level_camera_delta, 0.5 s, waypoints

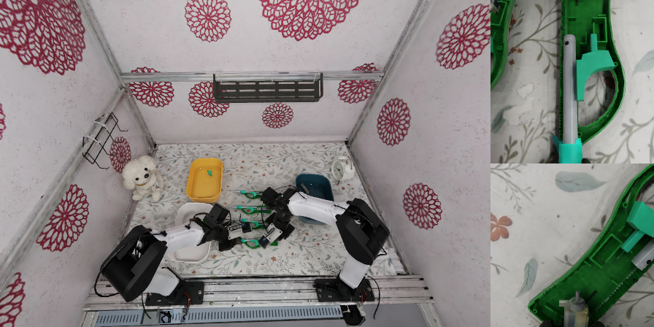R 122 849 313, -15 97 -19, -71 3 70, 26. L -24 862 301, 61 79 5, 10 -1 -99, 12. Camera 880, 0 77 64, 100 0 0

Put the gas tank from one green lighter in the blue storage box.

R500508502502501499501 L500500500500499500495
